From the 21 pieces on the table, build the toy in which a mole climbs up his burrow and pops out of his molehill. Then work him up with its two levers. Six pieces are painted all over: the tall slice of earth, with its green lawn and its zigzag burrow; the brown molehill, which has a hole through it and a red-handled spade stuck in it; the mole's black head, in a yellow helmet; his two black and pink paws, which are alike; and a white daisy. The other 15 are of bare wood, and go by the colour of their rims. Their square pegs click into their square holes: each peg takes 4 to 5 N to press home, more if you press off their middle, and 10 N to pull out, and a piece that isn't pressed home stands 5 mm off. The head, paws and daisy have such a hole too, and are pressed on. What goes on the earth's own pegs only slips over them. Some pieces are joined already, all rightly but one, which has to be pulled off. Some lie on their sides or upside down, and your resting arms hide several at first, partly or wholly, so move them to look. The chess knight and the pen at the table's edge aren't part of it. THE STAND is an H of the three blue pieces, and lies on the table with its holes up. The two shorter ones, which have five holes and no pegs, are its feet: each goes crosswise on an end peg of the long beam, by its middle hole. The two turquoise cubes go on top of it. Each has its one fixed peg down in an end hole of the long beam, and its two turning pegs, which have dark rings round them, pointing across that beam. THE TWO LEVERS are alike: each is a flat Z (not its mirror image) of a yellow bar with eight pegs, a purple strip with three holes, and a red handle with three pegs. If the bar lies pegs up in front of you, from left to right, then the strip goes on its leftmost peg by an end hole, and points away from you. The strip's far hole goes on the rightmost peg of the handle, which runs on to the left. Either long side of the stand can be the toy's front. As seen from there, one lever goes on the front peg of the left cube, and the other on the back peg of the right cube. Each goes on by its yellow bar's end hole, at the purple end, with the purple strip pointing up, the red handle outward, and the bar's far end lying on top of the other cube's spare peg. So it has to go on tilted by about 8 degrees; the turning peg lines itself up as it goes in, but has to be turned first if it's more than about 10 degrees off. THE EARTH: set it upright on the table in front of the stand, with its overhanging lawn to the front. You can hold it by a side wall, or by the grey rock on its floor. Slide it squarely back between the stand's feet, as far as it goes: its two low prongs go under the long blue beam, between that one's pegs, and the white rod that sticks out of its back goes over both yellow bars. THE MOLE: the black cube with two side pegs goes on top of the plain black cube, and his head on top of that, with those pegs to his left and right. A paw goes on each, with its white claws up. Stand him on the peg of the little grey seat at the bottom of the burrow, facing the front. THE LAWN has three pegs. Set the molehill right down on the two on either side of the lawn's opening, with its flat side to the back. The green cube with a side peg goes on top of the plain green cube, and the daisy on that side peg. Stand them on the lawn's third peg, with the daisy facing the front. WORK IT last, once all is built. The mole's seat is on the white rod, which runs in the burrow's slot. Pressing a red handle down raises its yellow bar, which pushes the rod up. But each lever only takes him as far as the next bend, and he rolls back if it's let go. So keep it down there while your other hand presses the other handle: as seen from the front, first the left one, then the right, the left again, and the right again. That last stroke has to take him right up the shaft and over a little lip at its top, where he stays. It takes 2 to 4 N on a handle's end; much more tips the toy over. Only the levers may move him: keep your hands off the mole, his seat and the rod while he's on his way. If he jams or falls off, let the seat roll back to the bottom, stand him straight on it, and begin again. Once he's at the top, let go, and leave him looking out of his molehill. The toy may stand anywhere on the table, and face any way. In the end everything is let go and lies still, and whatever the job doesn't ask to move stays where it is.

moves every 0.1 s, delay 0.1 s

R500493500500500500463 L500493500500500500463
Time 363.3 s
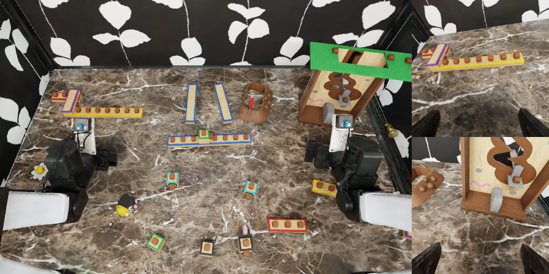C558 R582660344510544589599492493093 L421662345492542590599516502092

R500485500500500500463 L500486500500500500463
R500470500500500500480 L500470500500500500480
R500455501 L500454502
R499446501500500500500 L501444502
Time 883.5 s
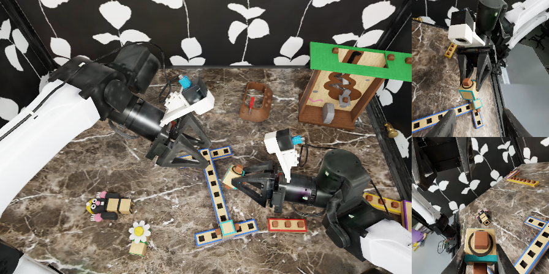C558 R512628301403510524525557578030 L499610304584547472489464407056

R498465496521496513490 L499501495
R499465496521496513490 L498501495
R500468496518497511490 L498501495
R501471495517498510490 L498501495
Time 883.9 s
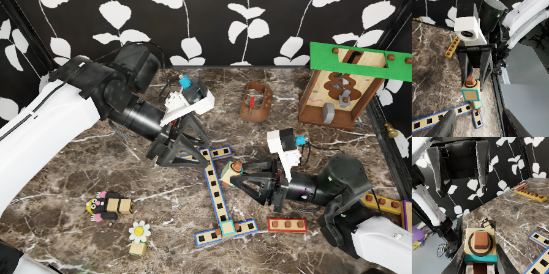C558 R511625301402500520517550585030 L499610304584547472489464407056

R501472495516498510490 L499501495
R501475496514499509490 L499501495
R501478497513499507490 L499500495
R502479496512500506490 L498500495
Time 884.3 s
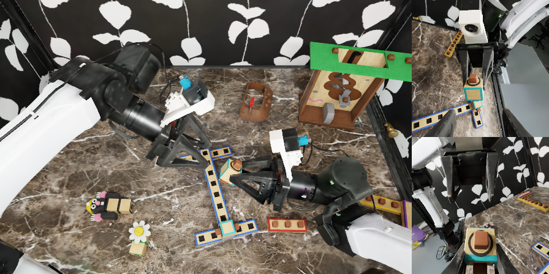C558 R510622300402493518513545588030 L499611304583547472489464407056

R502481496510500505490 L498499495
R502484497509501504490 L499499495
R502485497508501504490 L499499496
R502486498507501504490 L499499496
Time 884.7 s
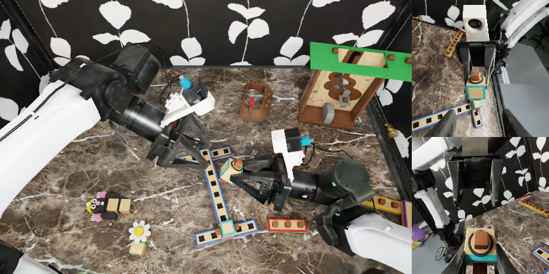C558 R510620300402491517512542590030 L499611304583547472489463408056

R502486498507501504490 L499499496
R502486498507501504490 L499499496
R502487498507501503490 L499499496
R502487498507501503490 L499499496
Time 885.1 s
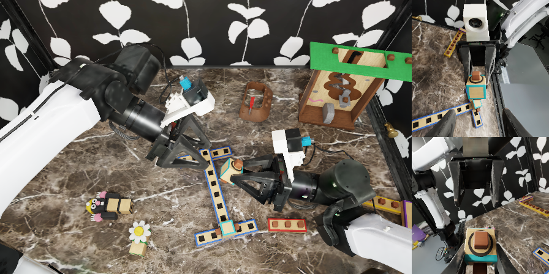C558 R510620300402490517511542590031 L499611303583548472490463408056

R501487498507501503490 L499499498
R502487498507501503490
R502487498507500503490
R502487498507501503490
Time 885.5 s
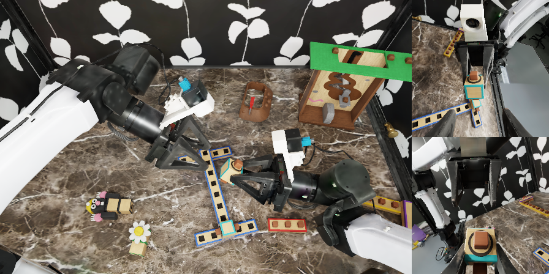C558 R510620300402490517511542590031 L499610303583548472489464407056

R502487499507501503490
R502487499507501503490
R502487499507501503490
R502487499507501503490
R502487499507501503490
R502487499507501503490
R502487499507501503490
R502487500507501503490
R502487499506501503490
R502489500505501503490
R501490500504501502490
R501491500504501502490
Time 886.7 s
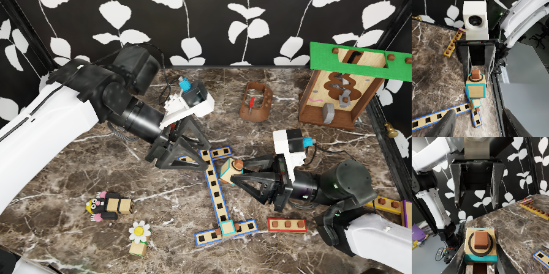C558 R510619299402489516511540591031 L499610303583548472489464407056

R501492500504501502490
R501492500504501502490
R501492500503501502490
R501493500503501501490
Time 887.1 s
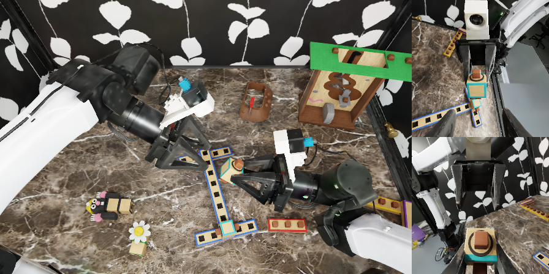C558 R510619299402488516510539591031 L499610303583548472489464407056

R501493500503501501490
R501493500503501501490
R501493500503501501490
R501493500503501501490
R501493500503501501490
R501494500
R501496501
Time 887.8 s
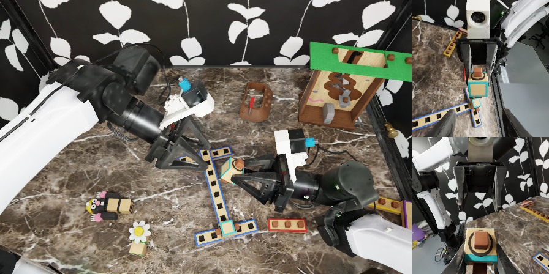C558 R510618299402488516510538592031 L499610303583548472490464407056

R500498502
R500499502
R500499502
R500499502
R500499502
R500499502
R500499502
R500499502
R500499502
hold
L507504498
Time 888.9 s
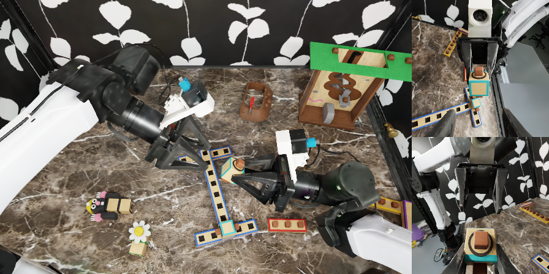C558 R511617299402487516510537592031 L499610303583548472490464407056

L515508496
L514508496
L515509496
L514507498501498498500
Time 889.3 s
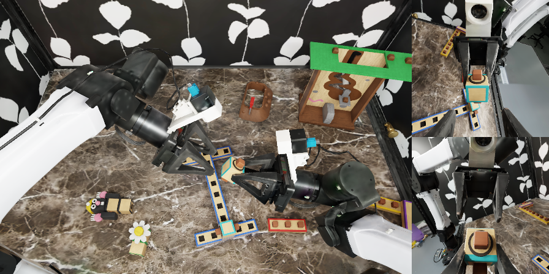C558 R511617299402487516511537592031 L502612301582548470489462408056

L515507497
L513504497502499498500
L511499499504499498500
L509499499504499498500
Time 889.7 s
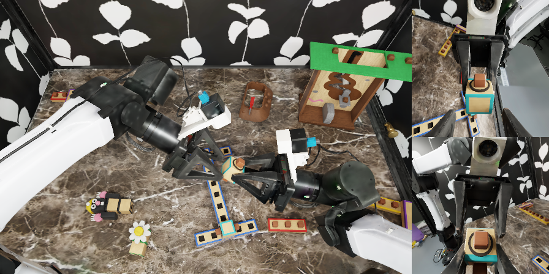C558 R511617299402487516511537592031 L506616300582548470490460409056

L509501498503499498500
L508501497503500498500
L508500498503500498500
L507499498503500498500
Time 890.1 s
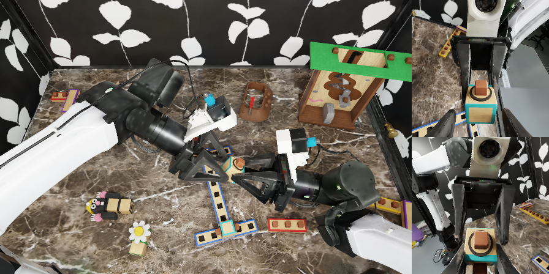C558 R511617299402487516511537592031 L508617300583548471490461408056

L505500498503500498500
L503500499
L502499499
L501498499
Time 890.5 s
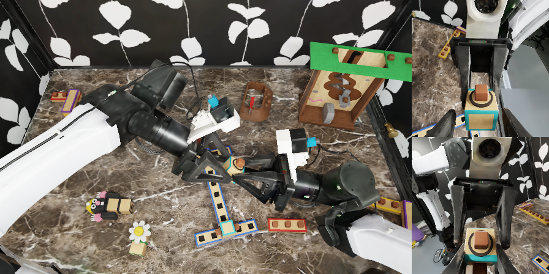C558 R511617299402487516511537592031 L509617299583548471490461408056

L501498499
L501498498
L501498498
L501498498
L501498498
L501498498
L501498498
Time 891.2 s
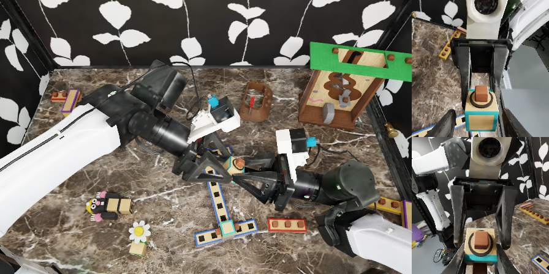C558 R510617299402487516511537592031 L509617299583548471490462408056

L501498499
L500498500
hold
hold
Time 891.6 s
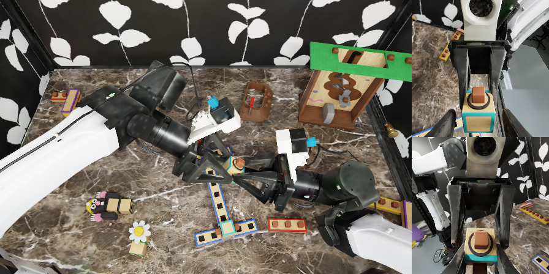C558 R510617299402487516511537592031 L510617299583547472490464407055

hold
L500500500500500500460
L500500500500500500460
L500500500500500500463
L500500500500500500470
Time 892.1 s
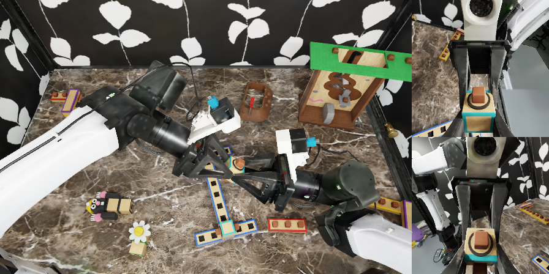C558 R510617299402487516511536593031 L510617299583547472490464407031

L500500500500500500470
L500500500500500500470
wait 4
R500500500500500500536
R500500500500500500536
R500500500500500500530
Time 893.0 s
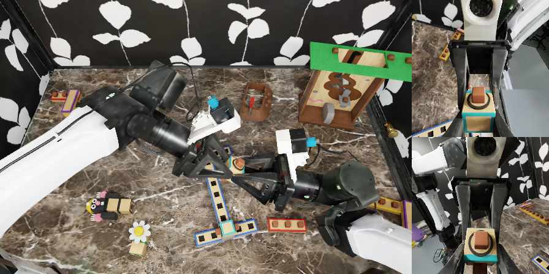C558 R510617299402487516511536593049 L510617299583548472490464407031

hold
R506501499
R513502498
R524504494
R532505489
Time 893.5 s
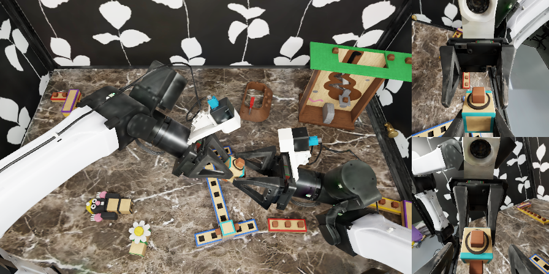C558 R513617300403487518512537592065 L510617299583548472490464407031

R529505484500496500500
R520503482501494500500
R509502482501494500500 L498503505500499503490
R504502484501495500500 L496505510501499506490
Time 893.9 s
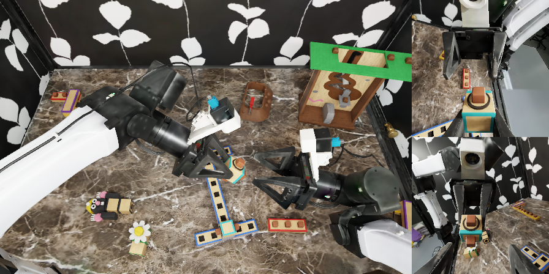C558 R521618300403487520514537592065 L510617299583548472490464407031

R501503487500496500500 L493511520501499511490
R501503489500497500500 L491516528502499515490
R501504490 L487526535501498521490
R501505491 L481534537501497525490
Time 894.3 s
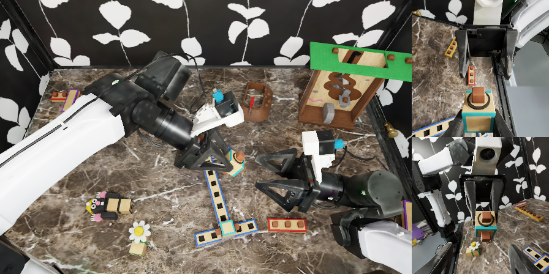C558 R522617299403486518512536593065 L509617304580555474493466406031

R501505492 L483528526500498520490
R501505492 L481530524500499520490
R501505492 L480531526500499522490
R501505492 L484526525500499518490
